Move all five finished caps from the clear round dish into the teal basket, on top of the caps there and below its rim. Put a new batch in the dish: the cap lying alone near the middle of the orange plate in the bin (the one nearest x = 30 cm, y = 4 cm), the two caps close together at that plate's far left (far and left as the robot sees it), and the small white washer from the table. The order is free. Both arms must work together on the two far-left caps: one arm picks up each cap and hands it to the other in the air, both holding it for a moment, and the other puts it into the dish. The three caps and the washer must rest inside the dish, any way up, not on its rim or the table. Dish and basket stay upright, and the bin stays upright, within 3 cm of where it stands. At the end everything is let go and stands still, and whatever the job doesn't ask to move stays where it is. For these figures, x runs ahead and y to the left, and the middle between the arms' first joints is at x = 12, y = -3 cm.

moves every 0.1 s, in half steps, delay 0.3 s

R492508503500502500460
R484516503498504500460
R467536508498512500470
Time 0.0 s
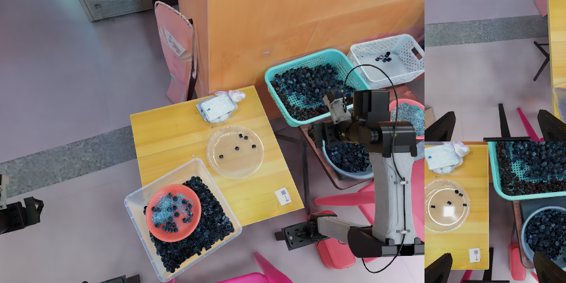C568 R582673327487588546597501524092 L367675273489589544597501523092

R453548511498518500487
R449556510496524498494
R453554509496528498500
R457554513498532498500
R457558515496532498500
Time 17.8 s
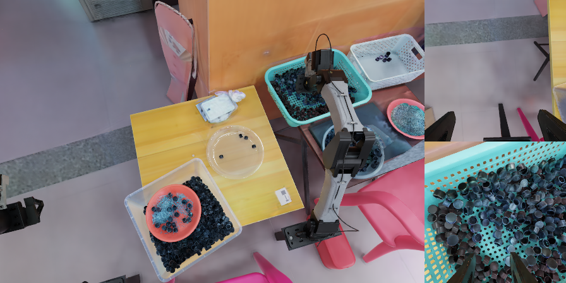C568 R589714394504587549600497496039 L367675273489589544597501523092

R429460439494498498500
R430454441498498498500
R429460439498498498500
R431472437496498498500
R433486435494498498500
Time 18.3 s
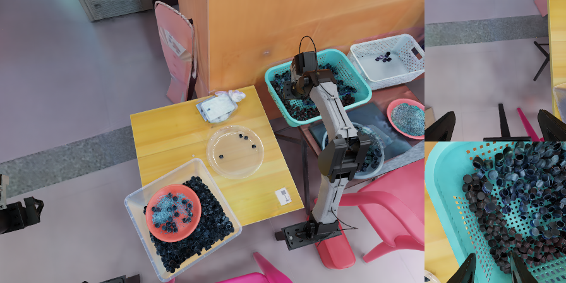C568 R574712383502592539600497502039 L367675273489589544597501523092

R435500432490498497500
R437508432490498497500
R439510434492498499500
R439510434492498499500
R441510434492498499500
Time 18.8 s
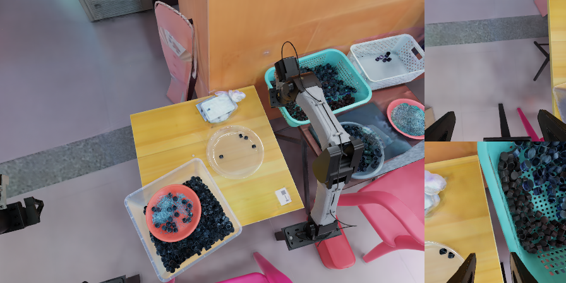C568 R559712373501594533600496507039 L367675273489589544597501523092

R441510434492498499500
R441514432490498497500
R441514432490498497500
R441518434490498497500
R443528434488498497500
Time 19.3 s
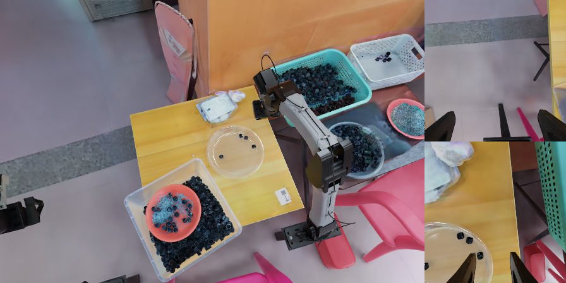C568 R545718363500597525599497512039 L367675273489589544597501523092

R443534434486498497500
R443542434484498497500
R441550432482498495500
R439556428480498495500
R439554430480498495500
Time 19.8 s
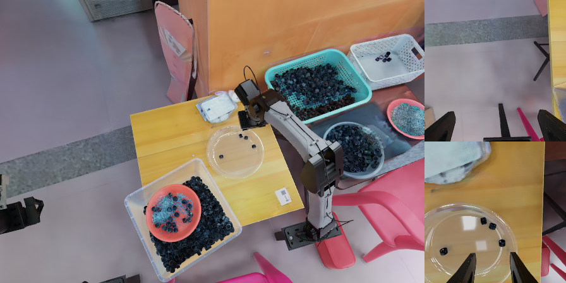C568 R531720353499598521599497517039 L367675273489589544597501523092

R437548432482496497500
R435542436482496499500
R440532444486498501500
R451520457490500501500
R462514467492500501500
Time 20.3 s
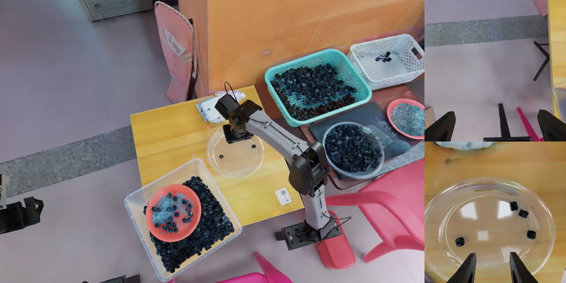C568 R519730342501600509597497522039 L367675273489589544597501523092

R468512472494500502500
R470516472494500500500
R472518470494500500500
R474522472494498500500
R480516475
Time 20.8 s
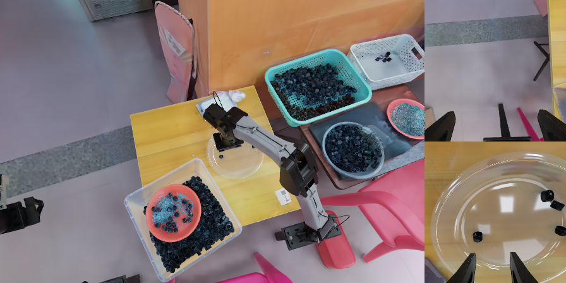C568 R511734337501600505597498524039 L367675273489589544597501523092

R485516481
R487518483
R487522483
R489522481
R494526478
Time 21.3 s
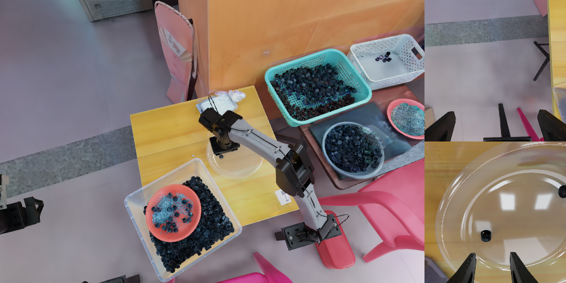C568 R508736334501600503597498524039 L367675273489589544597501523092

R498530478494500496500
R502528478494500496500
R504526478494500494500
R504522478494500494500
R504520478496500496500
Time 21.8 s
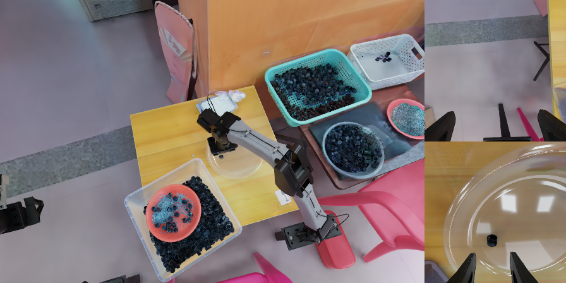C568 R506738335499600504597500524039 L367675273489589544597501523092

R502518478
R504516478496500496500
R501506484
R499500490
R502500496
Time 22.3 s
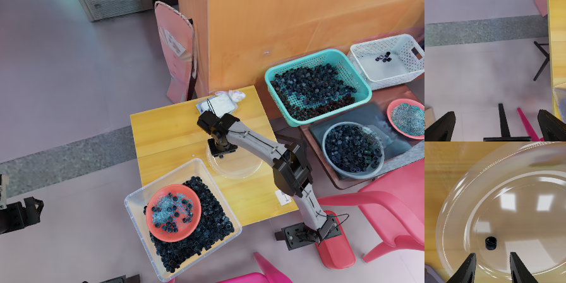C568 R507740333501600502597498524039 L367675273489589544597501523092

hold
R500494500
R498492502
R498492502
R498492502
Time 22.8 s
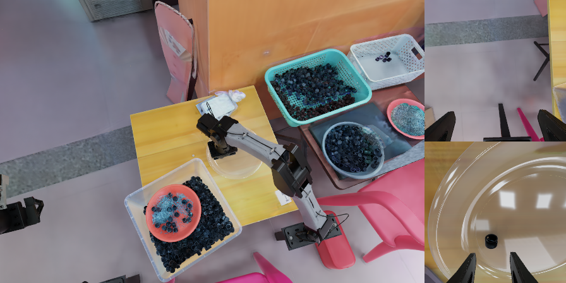C568 R507742332502600501597498524039 L367675273489589544597501523092

R498492502
R498492502
R498492502
R498492502
R498494502
R498494502
R498494502
R498494502
R498496502
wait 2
R500508498
R498520496500500502500
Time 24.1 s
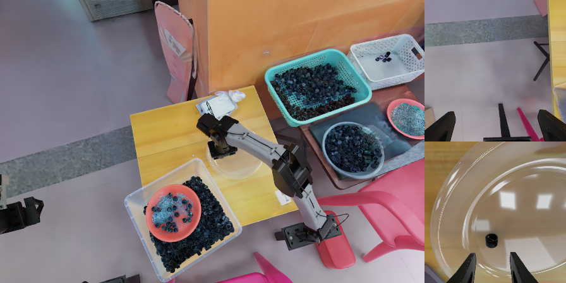C568 R507741332502600501597498524039 L367675273489589544597501523092

R502528494
R507532487
R509530489
R507524489
R507524491
R505526492
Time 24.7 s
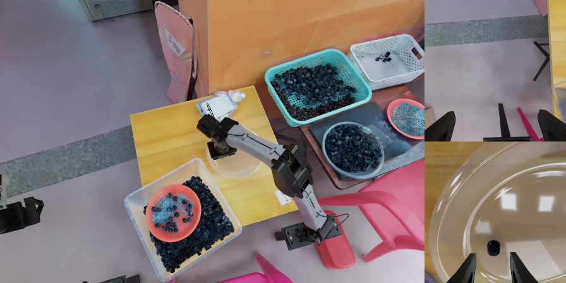C568 R506744332500600503597500524039 L367675273489589544597501523092

R506526494
R506526494496500496500
R505526492494500496486
R507526491494500496486
R507526491494500494494
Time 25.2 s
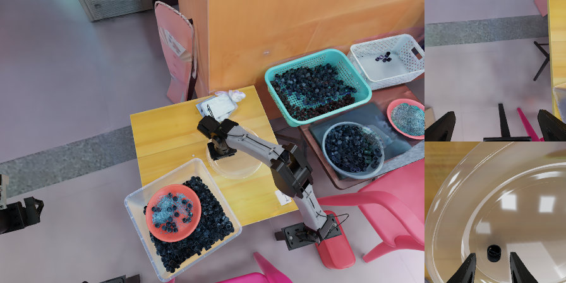C568 R506745333499600504597500524039 L367675273489589544597501523092

R509526491494500494500
R509526491494500494500
R509526491494500494500
R509524491496500494500
R510522493496500494500
R508518495496500494480
R504514498498500496480
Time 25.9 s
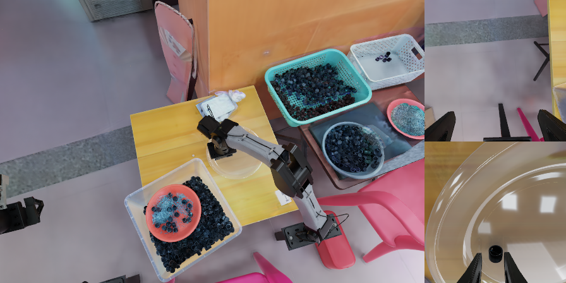C568 R506746332498600503597501524026 L367675273489589544597501523092

R502508498498500498492
R502508498498500498492
R502508498498500498492
R502508498
R502508498
R502508500
R502508500
R502508500
R502508500
R502508500
R502508500
R502492500500502498490
R502478500502504498490
R504434506510508499490
R507388514516512501490
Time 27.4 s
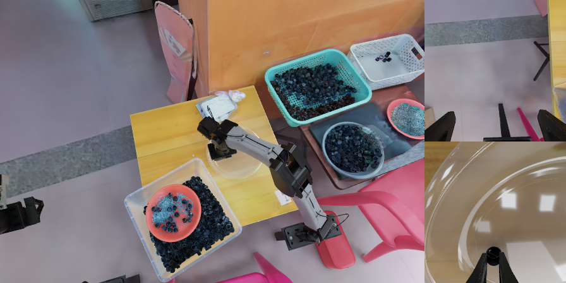C568 R506747332499600502597500524015 L367675273489589544597501523092

R523356542529514506490
R537334568537516511490
R530358558535512514490
R551360573537514511490
R572366575535514508490
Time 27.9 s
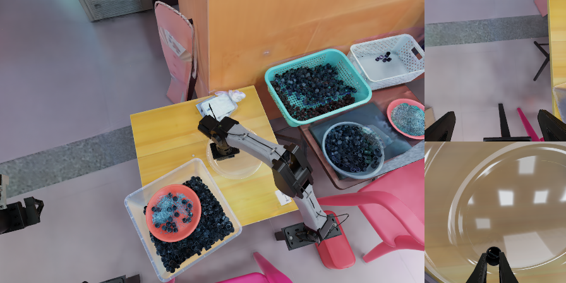C568 R511738330506600501598494520015 L367675273489589544597501523092

R557386562529512508490
R559380566533510508490
R563374562533508508490
R571376563533508508490
R577380567535508508490
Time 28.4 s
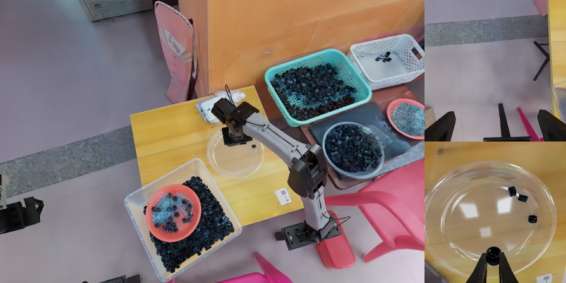C568 R522724341505599511599494509015 L367675273489589544597501523092

R579394565534508506490
R577406561532506504490
R581418560530506502490
R583426560530506502490
R584432558530506502490
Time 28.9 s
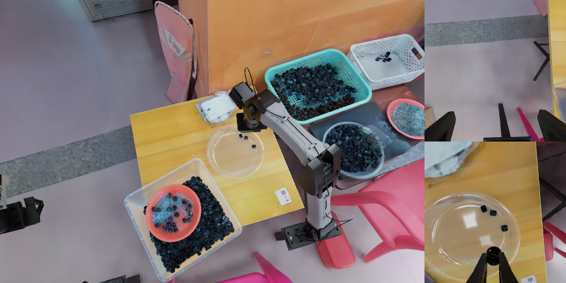C568 R536715351506598519600494502015 L367675273489589544597501523092

R588438554530506500490
R588444548526506498490
R590448546526506498490
R590448546526506498490
R589448544526506496490
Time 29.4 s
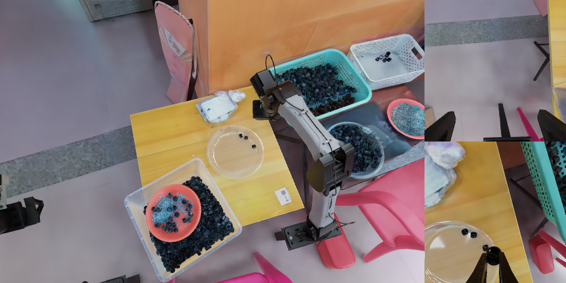C568 R550712363506596529600495495015 L367675273489589544597501523092

R587448544524506496490
R585450544526506496490
R585456544524508496490
R585466542522508496490
R585472542522508496490
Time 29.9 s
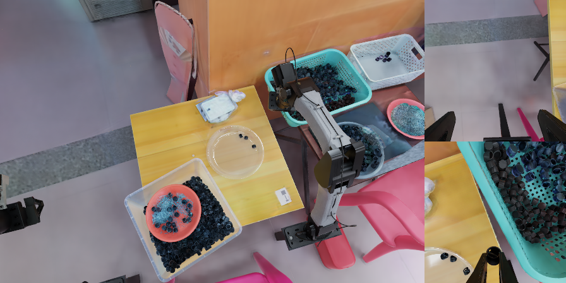C568 R566712374508592538599496489014 L367675273489589544597501523092

R581482540520506497490
R581490538516506497490
R577496541516506497490
R575504543514506497490
R575508541512506497490
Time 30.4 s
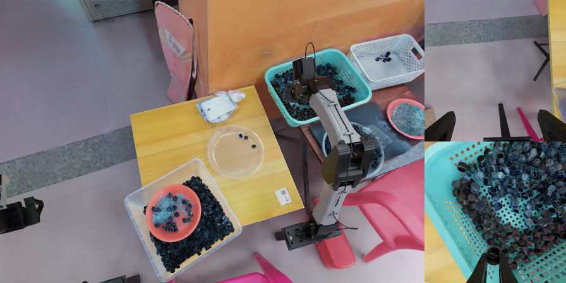C568 R581712384511587548598497481014 L367675273489589544597501523092

R577508543512506497490
R577500545516506497490
R576492549518506499490
R576486551520506499490
R576480553520506499490
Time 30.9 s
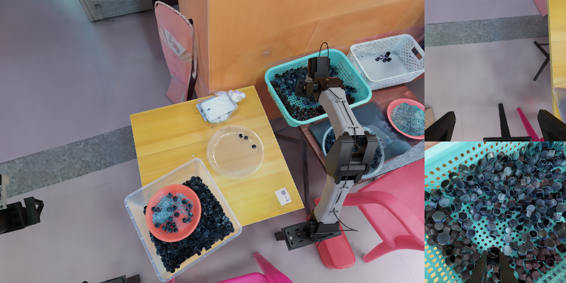C568 R597719393516584552597498475014 L367675273489589544597501523092

R576474557522508496490
R577468561524508496490
R570464555522506496490
R557462544520504497490
R547460537520504497490
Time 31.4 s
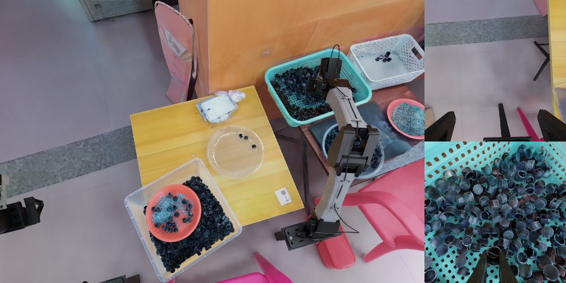C568 R611725402519581556595499468014 L367675273489589544597501523092

R537458535520502497490
R534460534518502497490
R536466531516502497490
R536468527516502497490
R530464524514502497490
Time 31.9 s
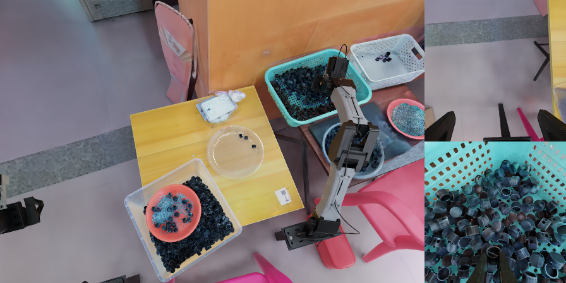C568 R618728407521578559594500465014 L367675273489589544597501523092

R524462520514500497490
R520460521514500497490
R520462521514500497490
R519468517512500497490
R519468517512500497490
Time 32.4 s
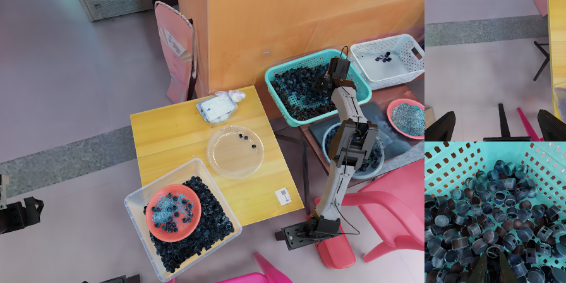C568 R621732409522577559593501465014 L367675273489589544597501523092

R519464515512500495490
R519464513512500495490
R517464511510500495490
R517468507510500497490
R517468507508500497490
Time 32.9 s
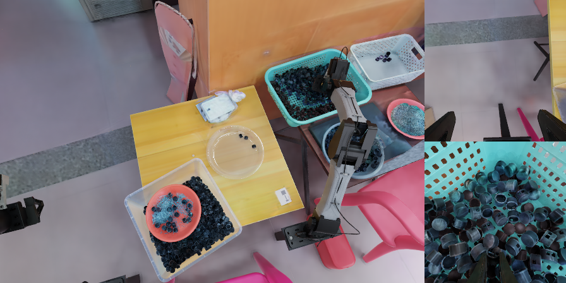C568 R622733410521577561594502465014 L367675273489589544597501523092

R516470505508500497514
R516470505506502498512
R516470505506502498509
R514470505506500498500
R508472505506500498500
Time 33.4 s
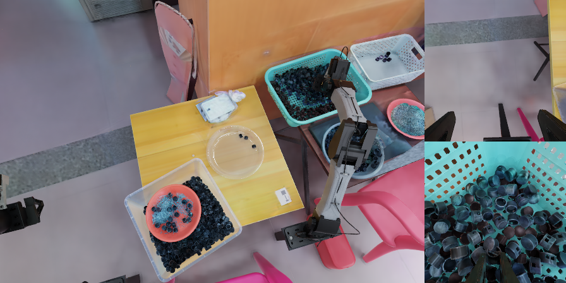C568 R622732411522576561594502465026 L367675273489589544597501523092

R502472506506500498500
R501472508506500498500
R498474506506500500500
R498478504
R498484502
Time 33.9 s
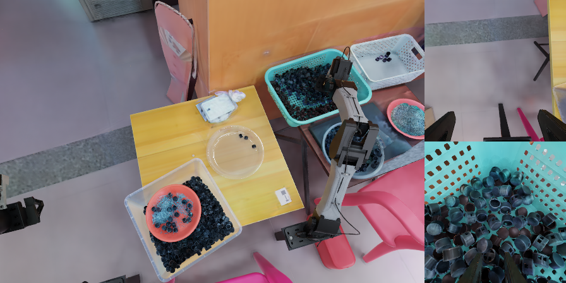C568 R624732411522576562594501465026 L367675273489589544597501523092

R498484502
R498486502
R498486500
R498488500
R498488500
R498490500
R498494500
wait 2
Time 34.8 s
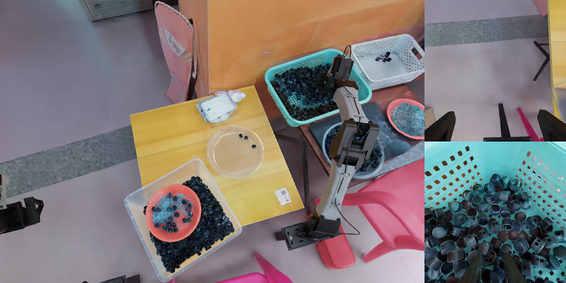C568 R624729411523574563594502465026 L367675273489589544597501523092

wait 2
R494480494498506502508
R487456487496510502508
R470440476498516504500
R454430471502520504500
R439444460500522504500
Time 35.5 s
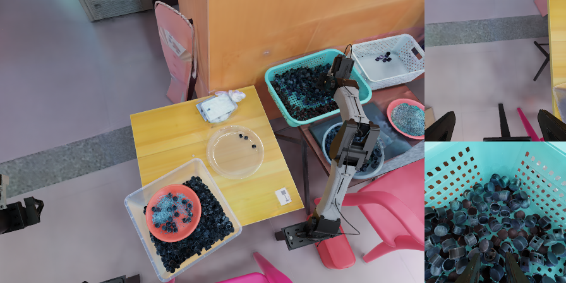C568 R624729409522577560593502463033 L367675273489589544597501523092

R436472448496522504500
R441504438488526505500
R445522432484528503500
R445522434486528503500
R445514434488528503500
